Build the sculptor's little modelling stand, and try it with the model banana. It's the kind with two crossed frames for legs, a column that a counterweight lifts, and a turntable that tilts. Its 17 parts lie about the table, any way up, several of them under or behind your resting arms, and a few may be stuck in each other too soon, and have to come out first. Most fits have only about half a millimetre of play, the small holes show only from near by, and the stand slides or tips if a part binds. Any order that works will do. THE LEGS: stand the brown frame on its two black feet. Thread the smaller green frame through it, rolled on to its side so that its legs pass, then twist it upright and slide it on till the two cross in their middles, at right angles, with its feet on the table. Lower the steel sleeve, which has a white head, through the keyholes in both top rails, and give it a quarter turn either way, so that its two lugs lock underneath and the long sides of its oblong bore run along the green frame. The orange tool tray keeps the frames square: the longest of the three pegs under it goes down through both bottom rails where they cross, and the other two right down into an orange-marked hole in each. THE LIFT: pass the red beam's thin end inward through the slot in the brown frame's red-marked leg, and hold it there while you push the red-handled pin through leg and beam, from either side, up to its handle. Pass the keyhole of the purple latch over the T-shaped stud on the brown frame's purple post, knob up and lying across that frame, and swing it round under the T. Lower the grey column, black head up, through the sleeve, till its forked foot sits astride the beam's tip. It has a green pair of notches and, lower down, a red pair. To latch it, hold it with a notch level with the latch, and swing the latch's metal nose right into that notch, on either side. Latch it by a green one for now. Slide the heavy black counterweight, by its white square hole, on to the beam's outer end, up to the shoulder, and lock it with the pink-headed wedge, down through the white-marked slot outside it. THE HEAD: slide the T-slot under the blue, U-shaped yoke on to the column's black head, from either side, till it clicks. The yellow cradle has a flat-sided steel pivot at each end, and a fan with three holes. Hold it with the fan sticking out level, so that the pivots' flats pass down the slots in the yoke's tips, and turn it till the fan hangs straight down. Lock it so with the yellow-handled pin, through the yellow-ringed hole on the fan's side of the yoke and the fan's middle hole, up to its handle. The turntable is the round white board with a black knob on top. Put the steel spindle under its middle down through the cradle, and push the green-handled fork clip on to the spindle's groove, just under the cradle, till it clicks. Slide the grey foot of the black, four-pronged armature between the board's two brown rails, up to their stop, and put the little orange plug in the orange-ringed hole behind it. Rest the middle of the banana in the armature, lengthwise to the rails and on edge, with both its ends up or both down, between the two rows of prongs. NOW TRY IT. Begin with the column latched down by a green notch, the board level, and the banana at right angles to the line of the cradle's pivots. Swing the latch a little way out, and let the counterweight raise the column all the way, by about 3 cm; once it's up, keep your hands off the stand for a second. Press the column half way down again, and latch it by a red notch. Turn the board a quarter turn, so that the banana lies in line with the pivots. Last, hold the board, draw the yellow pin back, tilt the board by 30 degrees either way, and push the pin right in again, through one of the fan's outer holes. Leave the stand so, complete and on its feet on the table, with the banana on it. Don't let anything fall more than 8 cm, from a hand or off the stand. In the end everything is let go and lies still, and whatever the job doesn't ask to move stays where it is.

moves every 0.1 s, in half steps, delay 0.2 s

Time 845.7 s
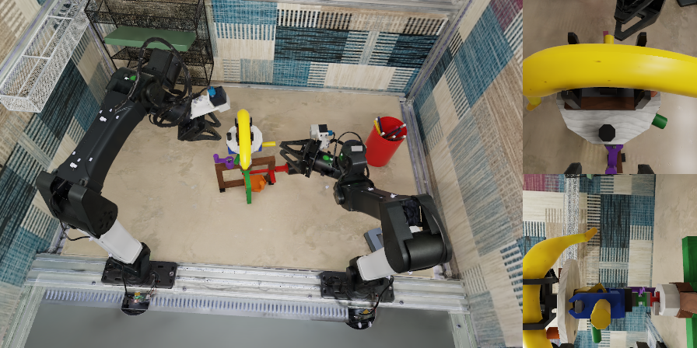C560 R518681375409502541502600500034 L478663373571570508510501400032

R500496500
R500494500
R500496500
R500496502
hold
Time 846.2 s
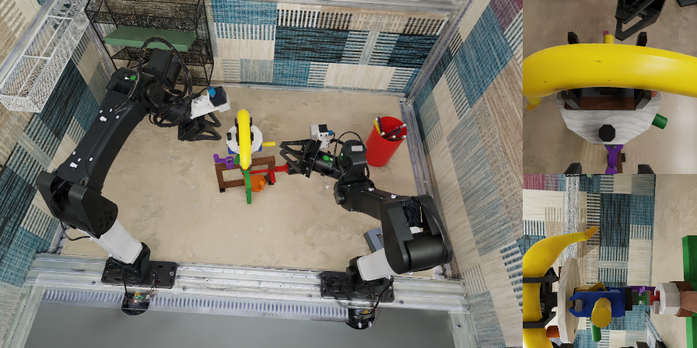C560 R518681374409502541503600501034 L478663373571570508510501400032

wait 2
L512510503
L522518504
L528526504
L528532502
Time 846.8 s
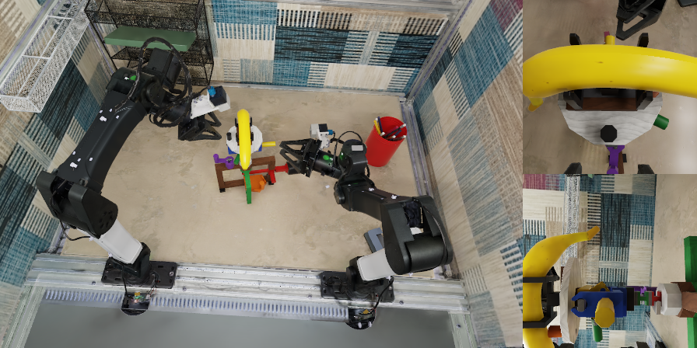C560 R518680374409502541503600502034 L478663373571569509510502400032

L522530502
L516526505
L514528503
L514530503
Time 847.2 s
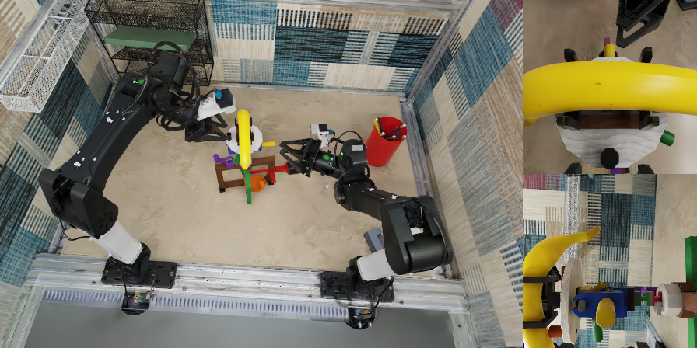C560 R518680374409502541503600502034 L482665374572568508508503400032

L514532501
L514528501
L510524501
L506520500
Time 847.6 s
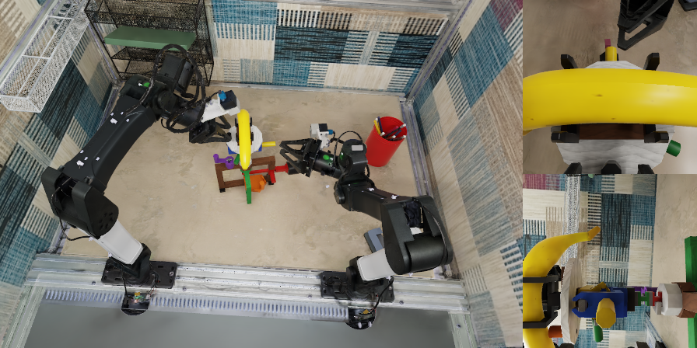C560 R518680374409502541503600502034 L484667374572568508509503400032

L502520500
L500520498496498504500
L500520496496498504500
L500520496496498504500
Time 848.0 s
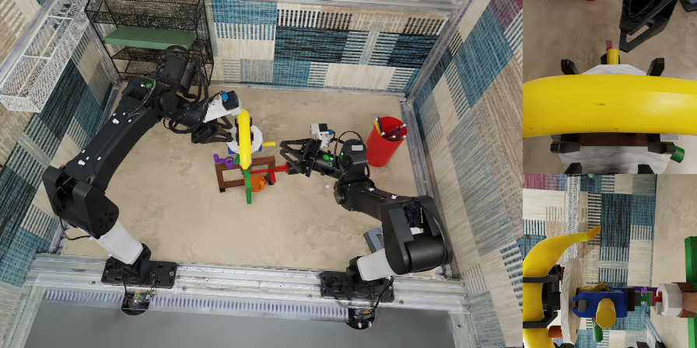C560 R518680374409502541503600502034 L485668375573568509509504400032

L500514498
L502504498
hold
hold
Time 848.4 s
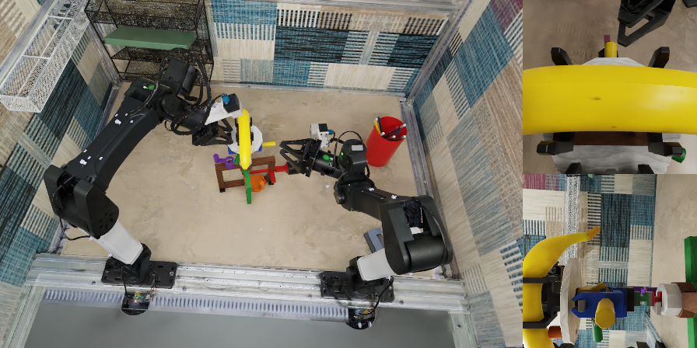C560 R518680374409502541503600502034 L485670374571570508509502400032

hold
hold
L500498498500500500467
L500498500500500500467
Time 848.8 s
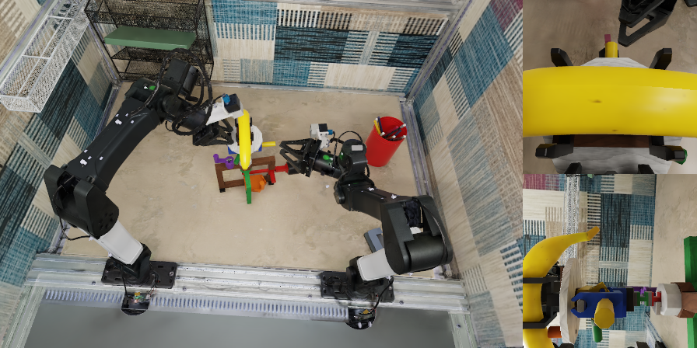C560 R518680375409502541503600501034 L485670374571570508510502401032

L500498500500500500487
L500498498500500500489
L500498498500500500489
L500498500500500500489
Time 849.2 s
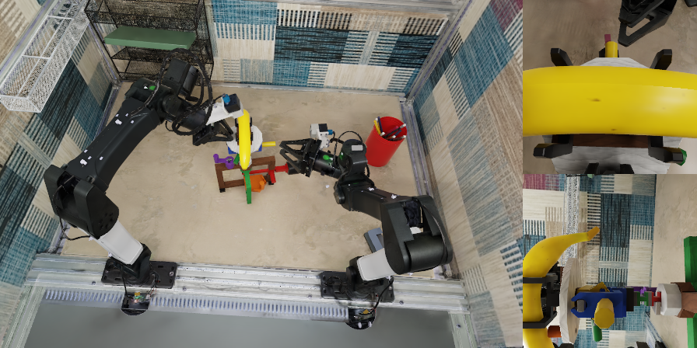C560 R518680375409502541503600501034 L485670374571570508510502401012

L498498500
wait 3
L500498498500494500490
L500498494502488500490
L500498494502480500490
L497496492502476498490
L498494494502472498490
L500496496502470498490
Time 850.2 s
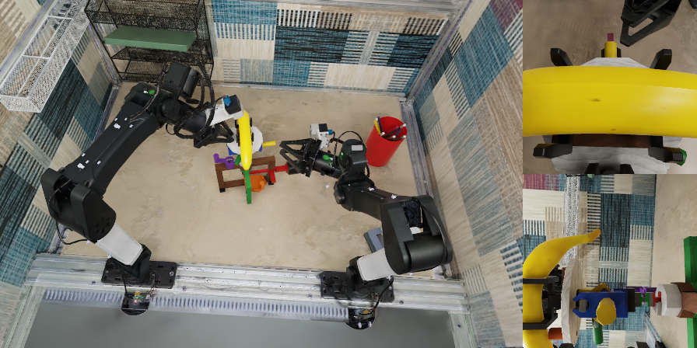C560 R518680375409502541503600501034 L485671373570570512515502401012

L502496498502468498490
L500496498500468498490
L500496500500468498490
L500496500500470496490
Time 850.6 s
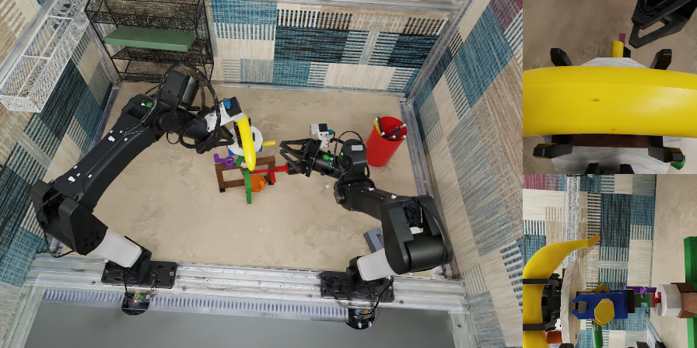C560 R518680375409502541503600502034 L485671372568570522528503404012

L500496500500470496490
L500496500500470496490
L500496500502472498490
L500496500502472498490
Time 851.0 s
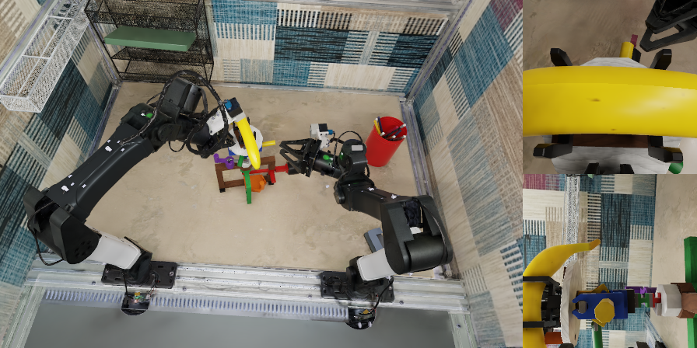C560 R518680375409502541503600502034 L485671371565570531541502409012

L500496502502472496490
L500496502502472496490
L500496502502474496490
L500496502502474496490
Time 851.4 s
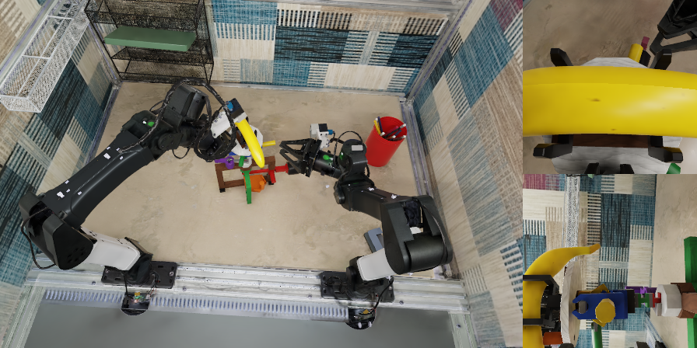C560 R518680375409502541503600502034 L486671370561570538551503414012

L500496502502474496490
L500496502502474496490
L500496502502474496490
L500496502502474496490
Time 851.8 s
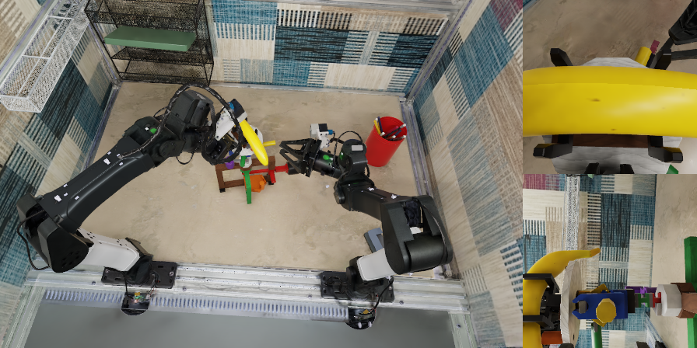C560 R518680375409502541503600502034 L486671369556570545561502420012

L500496502502474496490
L500496502502474496490
L500496502504474496490
L500496502504474496490
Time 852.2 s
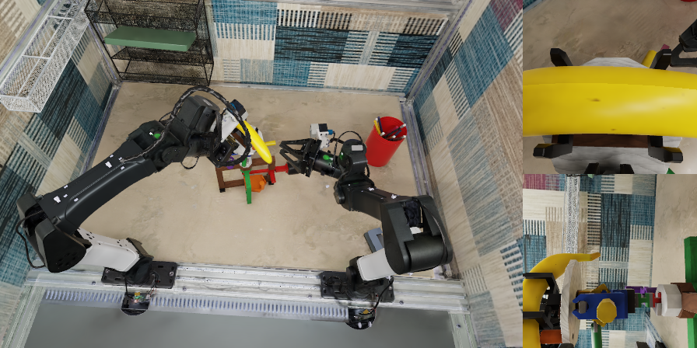C560 R518680375409502541503600502034 L487671368551570551569502428012

L500498502502474496490
L500498502502474496490
L500498504502474496490
L502498504502474498490
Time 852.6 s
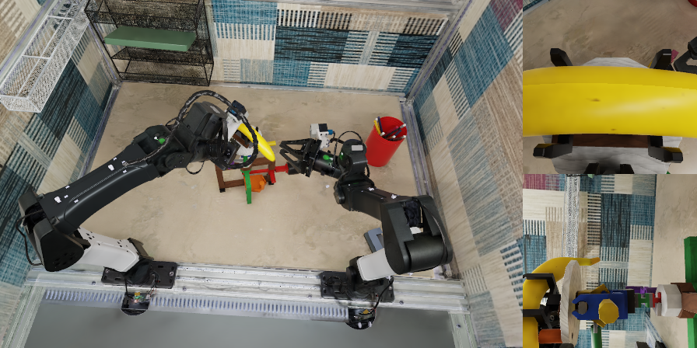C560 R518680375409502541503600501034 L488671367545569556576502435012

L502498504502474498490
L502498506502474498490
L502498504500472498490
L504498504500472498490
